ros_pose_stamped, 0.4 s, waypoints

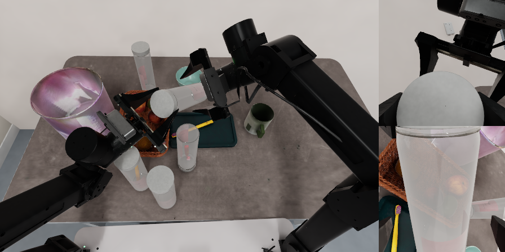R 362 -22 296, 22 69 -69, 76 32 57, 87. L 310 43 326, 60 -76 24, -70 -65 -29, 65. Camera 12 8 700, 53 -4 -85, -5 -100 2
right_pose: {position: {x: 0.3618, y: -0.0221, z: 0.2964}, orientation: {x: -0.434, y: -0.810, z: -0.389, w: 0.070}}
right_gripper: {position: 0.0873}
left_pose: {position: {x: 0.3099, y: 0.0428, z: 0.3258}, orientation: {x: 0.507, y: -0.351, z: 0.752, w: 0.231}}
left_gripper: {position: 0.0654}

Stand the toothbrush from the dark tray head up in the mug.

right_pose: {position: {x: 0.3978, y: -0.0226, z: 0.2104}, orientation: {x: -0.490, y: -0.828, z: -0.270, w: 0.044}}
right_gripper: {position: 0.0877}
left_pose: {position: {x: 0.3691, y: 0.1677, z: 0.3661}, orientation: {x: 0.635, y: -0.227, z: 0.721, w: 0.159}}
left_gripper: {position: 0.0250}
